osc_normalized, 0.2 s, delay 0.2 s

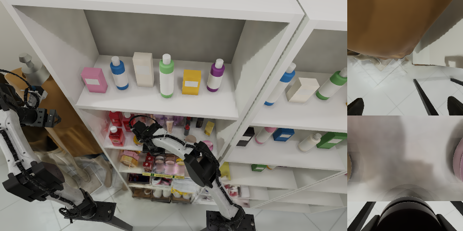R 298 56 399, 19 -1 -98, 0 -100 1, 61. L 278 477 662, 47 -2 -88, -1 -100 2, 94. Camera -110 -46 1315, 57 2 -82, 7 -100 2

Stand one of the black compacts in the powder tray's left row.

[-0.030, 0.004, -0.054, 0.000, 0.000, 0.000, -0.24, 0.000, 0.000, 0.000, 0.000, 0.000, 0.000, -1.00]
